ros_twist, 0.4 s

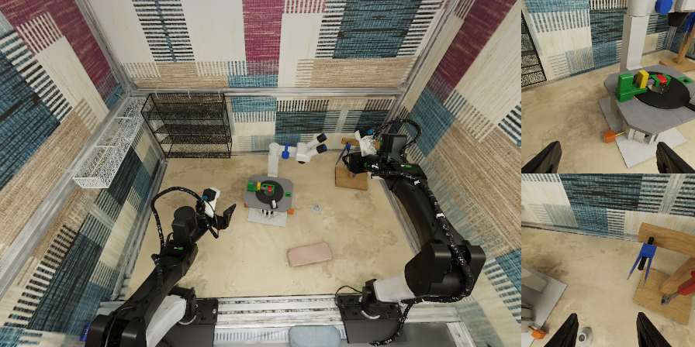R 434 -286 289, 78 23 -59, 23 -97 -9, 49. L 311 183 207, 82 -53 -22, -54 -84 0, 78. Camera -112 56 884, 63 -1 -77, -3 -100 -1

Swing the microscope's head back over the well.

right_twist: {linear: {x: -0.034, y: 0.059, z: 0.073}, angular: {x: 0.10, y: -0.22, z: 0.61}}
right_gripper: {position: 0.050}
left_twist: {linear: {x: 0.000, y: 0.000, z: 0.000}, angular: {x: 0.00, y: 0.00, z: 0.00}}
left_gripper: {position: 0.078}
